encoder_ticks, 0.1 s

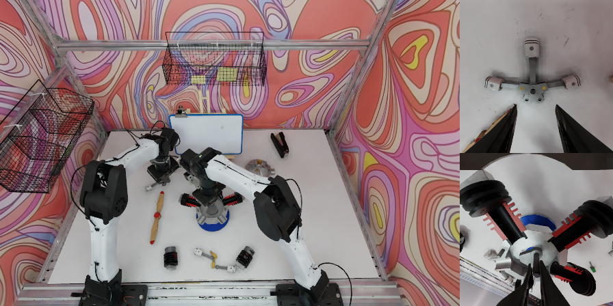R joints 47 126 112 -76 0 0, 291 9 101, 0 0 -100, 74 -67 0, 10. L joints -16 125 100 -59 -10 -62, 436 211 55, 15 15 -98, 72 -69 0, 54. Camera -124 -58 881, 64 0 -77, -1 -100 0
2584,3480,3319,1188,2048,2047,10,1862,3475,3188,1376,1930,1342,54

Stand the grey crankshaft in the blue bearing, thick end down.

2584,3480,3319,1188,2047,2047,7,1862,3475,3188,1376,1930,1342,54
